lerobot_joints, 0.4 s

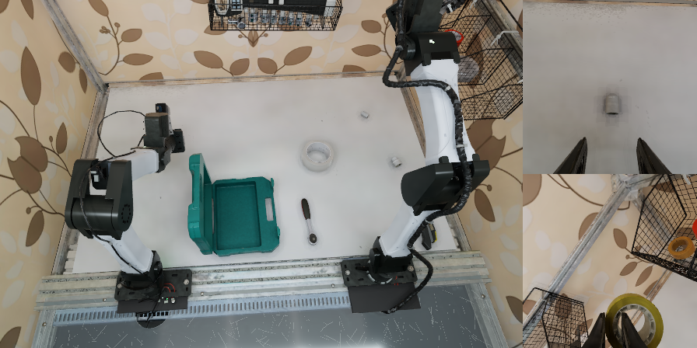R joints 1 102 121 -39 23 52, 503 -359 448, 88 -36 -30, -46 -58 -67, 14. L joints -6 99 49 8 -6 -6, 443 279 80, 75 3 -66, 4 -100 0, 44. Camera -175 31 917, 49 -3 -87, -6 -100 0
{"right_j1.pos": 1.4, "right_j2.pos": 101.7, "right_j3.pos": 121.4, "right_j4.pos": -38.6, "right_j5.pos": 22.7, "right_j6.pos": 51.6, "right_grip.pos": 14, "left_j1.pos": -6.0, "left_j2.pos": 98.5, "left_j3.pos": 48.7, "left_j4.pos": 8.3, "left_j5.pos": -6.1, "left_j6.pos": -5.7, "left_grip.pos": 46}

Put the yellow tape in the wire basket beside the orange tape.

{"right_j1.pos": -2.4, "right_j2.pos": 113.5, "right_j3.pos": 140.1, "right_j4.pos": -41.5, "right_j5.pos": 30.3, "right_j6.pos": 60.9, "right_grip.pos": 9, "left_j1.pos": -6.0, "left_j2.pos": 98.5, "left_j3.pos": 48.7, "left_j4.pos": 8.3, "left_j5.pos": -6.1, "left_j6.pos": -5.7, "left_grip.pos": 47}
